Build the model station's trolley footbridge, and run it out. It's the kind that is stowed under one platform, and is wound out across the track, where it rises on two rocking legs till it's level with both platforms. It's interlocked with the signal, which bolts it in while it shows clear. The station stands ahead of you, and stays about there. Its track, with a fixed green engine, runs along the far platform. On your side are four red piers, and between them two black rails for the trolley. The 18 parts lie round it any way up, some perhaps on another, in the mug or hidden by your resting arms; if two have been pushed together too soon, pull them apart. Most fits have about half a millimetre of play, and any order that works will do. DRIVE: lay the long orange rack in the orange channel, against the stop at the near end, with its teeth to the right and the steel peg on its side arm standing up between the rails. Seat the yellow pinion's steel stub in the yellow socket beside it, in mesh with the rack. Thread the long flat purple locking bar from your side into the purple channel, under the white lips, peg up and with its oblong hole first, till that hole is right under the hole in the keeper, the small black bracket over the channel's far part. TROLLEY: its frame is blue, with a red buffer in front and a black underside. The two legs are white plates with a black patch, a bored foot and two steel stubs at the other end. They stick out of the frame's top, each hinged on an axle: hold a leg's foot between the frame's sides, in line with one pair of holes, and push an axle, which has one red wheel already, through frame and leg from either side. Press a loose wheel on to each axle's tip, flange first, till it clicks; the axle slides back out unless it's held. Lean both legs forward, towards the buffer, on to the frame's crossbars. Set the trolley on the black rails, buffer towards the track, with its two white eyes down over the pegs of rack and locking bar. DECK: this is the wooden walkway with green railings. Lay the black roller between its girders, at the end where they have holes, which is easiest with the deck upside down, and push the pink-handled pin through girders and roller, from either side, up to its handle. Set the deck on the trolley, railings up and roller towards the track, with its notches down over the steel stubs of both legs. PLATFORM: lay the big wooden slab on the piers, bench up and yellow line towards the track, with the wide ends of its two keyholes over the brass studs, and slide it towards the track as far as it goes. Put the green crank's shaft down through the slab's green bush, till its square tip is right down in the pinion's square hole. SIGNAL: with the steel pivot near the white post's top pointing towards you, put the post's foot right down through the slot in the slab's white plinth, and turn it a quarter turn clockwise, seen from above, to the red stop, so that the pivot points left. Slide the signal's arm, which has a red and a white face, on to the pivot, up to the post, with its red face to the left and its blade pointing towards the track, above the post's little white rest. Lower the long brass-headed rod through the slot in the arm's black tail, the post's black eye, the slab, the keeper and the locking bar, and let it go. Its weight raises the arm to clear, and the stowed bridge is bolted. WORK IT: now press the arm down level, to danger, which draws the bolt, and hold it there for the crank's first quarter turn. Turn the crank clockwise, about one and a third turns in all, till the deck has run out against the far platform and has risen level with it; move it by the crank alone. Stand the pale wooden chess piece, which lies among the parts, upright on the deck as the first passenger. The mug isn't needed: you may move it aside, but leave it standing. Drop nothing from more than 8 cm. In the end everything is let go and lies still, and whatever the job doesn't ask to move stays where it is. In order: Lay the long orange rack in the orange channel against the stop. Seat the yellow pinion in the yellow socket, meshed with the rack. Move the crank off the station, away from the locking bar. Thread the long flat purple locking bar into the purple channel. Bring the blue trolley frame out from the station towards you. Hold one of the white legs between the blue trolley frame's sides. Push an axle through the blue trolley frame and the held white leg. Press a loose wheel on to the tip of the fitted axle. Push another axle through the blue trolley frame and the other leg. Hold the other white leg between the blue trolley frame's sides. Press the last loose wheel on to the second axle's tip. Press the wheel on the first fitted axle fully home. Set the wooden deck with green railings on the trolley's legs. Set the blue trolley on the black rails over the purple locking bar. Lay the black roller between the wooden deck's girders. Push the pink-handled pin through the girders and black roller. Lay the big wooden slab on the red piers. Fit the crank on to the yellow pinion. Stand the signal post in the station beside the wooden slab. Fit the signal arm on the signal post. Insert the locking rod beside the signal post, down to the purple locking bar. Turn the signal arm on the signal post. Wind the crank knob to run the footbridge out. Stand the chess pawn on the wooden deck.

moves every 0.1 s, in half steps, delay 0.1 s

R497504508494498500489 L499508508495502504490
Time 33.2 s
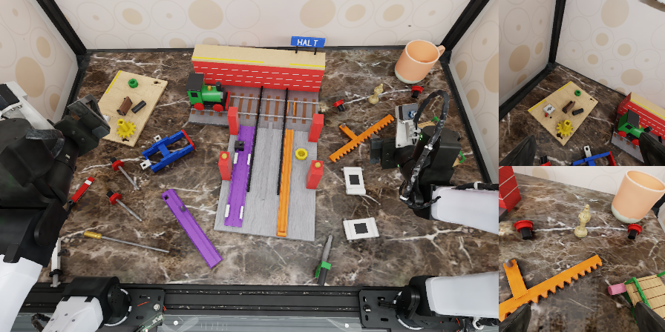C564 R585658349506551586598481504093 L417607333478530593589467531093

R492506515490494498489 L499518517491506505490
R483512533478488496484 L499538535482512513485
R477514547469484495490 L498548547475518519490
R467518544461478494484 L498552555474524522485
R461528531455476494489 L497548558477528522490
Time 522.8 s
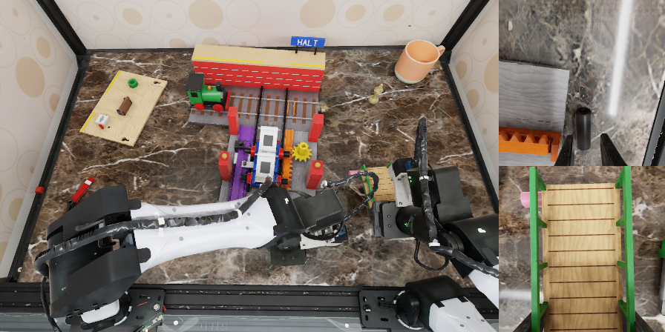C564 R571658299497591541600501505066 L516665282517598499504498400024

L466460495485490449500
L476462494487492442500
L482462489489494438505
L491458487493496437505
L506458492497498447500
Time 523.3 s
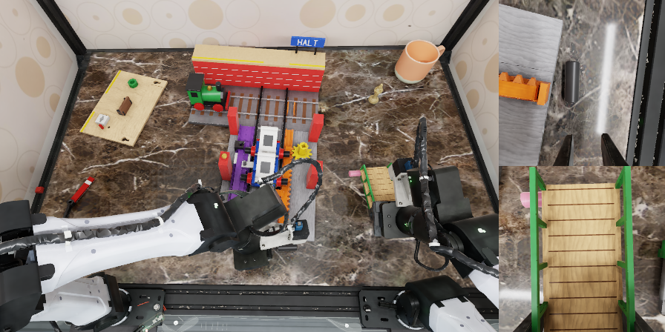C564 R571658299497591541600501505066 L503664279541591492510487401028

L512460495498500452500
L511462498499502456500
L502468496498500462500
L502466496501502465500
L506466498501502467500
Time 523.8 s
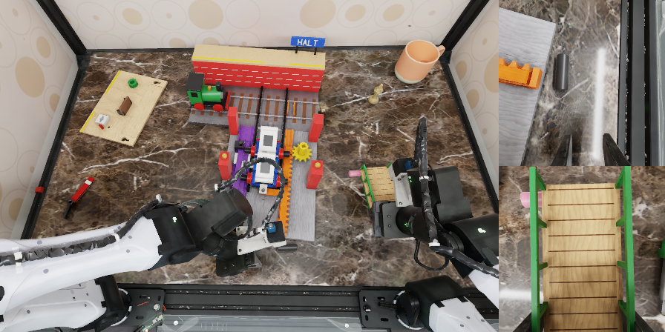C564 R571658299497591541600501505066 L500663276557582490508483402028

L506468500502502469500
L504472499502502472500
L503472497503502473500
L506472500503502476500
L511472504504502480500
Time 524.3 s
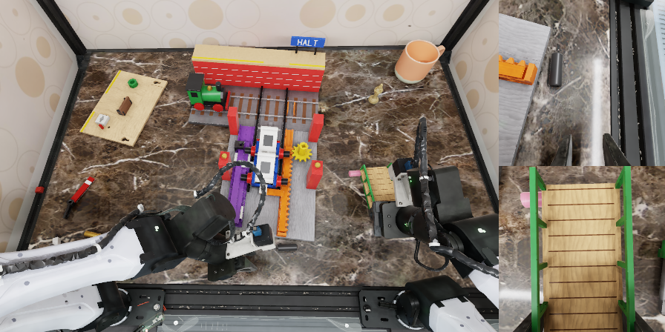C564 R571658299497591541600501505066 L498663275565576489506481402028

L514472507503500485500
L514474507504500486500
L511476506502500487500
L510476505502502487500
L510476505502502487500
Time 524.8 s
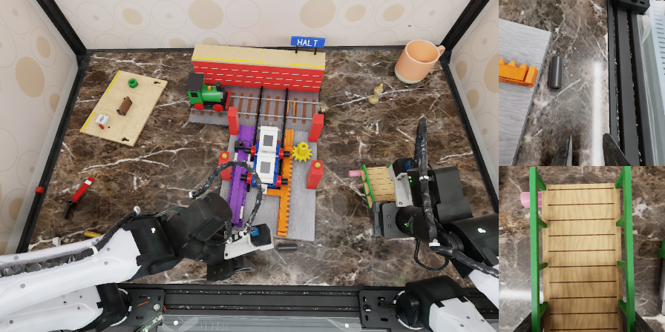C564 R571658299497591541600501505066 L498662275566574490506481402028

L510478505504500489500
L508478506504500489500
L508478506504500489500
L508478506504500489500
L508478506504500489500
L508478506504500489500
L508478506504500489500
L508478506504500489500
L507482505502500490500
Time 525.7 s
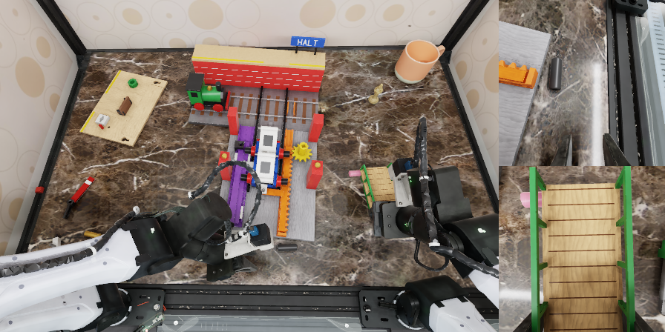C564 R571658299497591541600501505066 L499661275568573490505482402028

L505488503502502493500
L503496500
hold
hold
R482500497494502502490
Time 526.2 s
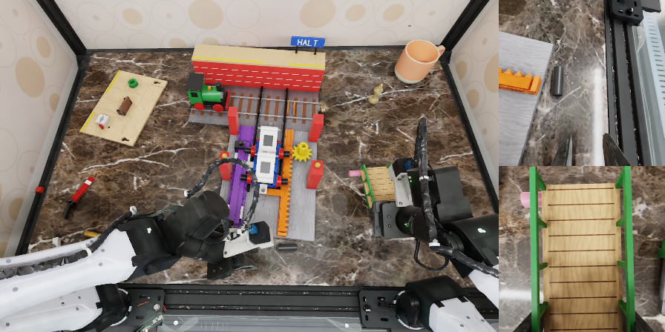C564 R571658299497591541600501505066 L500659275570571490505482402028

R465500493490502504490
R442500482484506503490
R431502472480512501490
R447502472482518500490
R462502459486528493490
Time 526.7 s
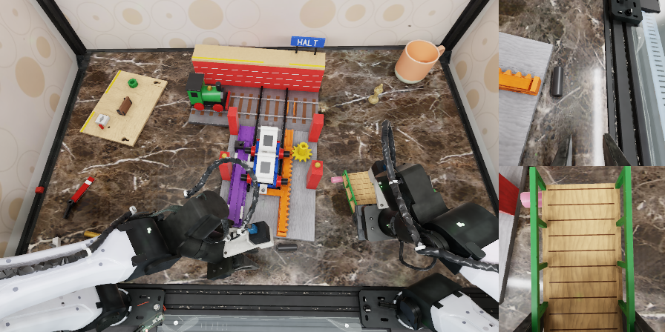C564 R559659295493595532599503511066 L500659275570571490505482402028

R473500444490534485490
R459494443498532483490
R452490454504534483490
R462490475509534486490
R460490482509532492490
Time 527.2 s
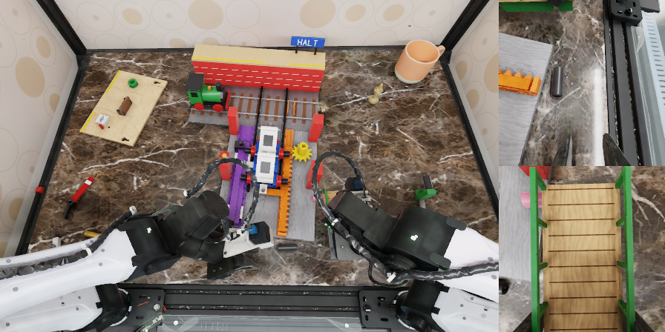C564 R546659285503596528600496504066 L500659275570571490504482402028

R453488482510526499490
R442484482510520502490
R440484470507514502490
R442484463507514502490
R457486469506512500490
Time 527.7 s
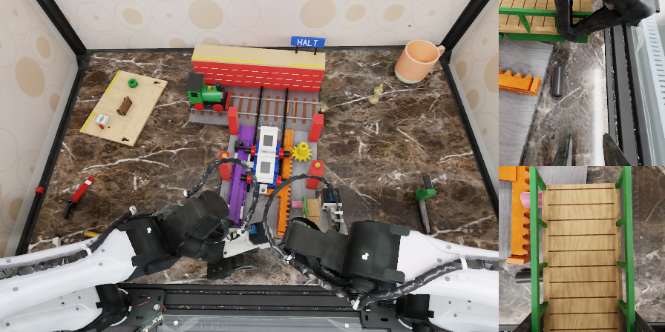C564 R531657279500595530600500499066 L500659275570571490504482402028

R474494467516512497490
R488502465528514492490
R491508450532512494490
R487508445534514500490
R496506443526514499490
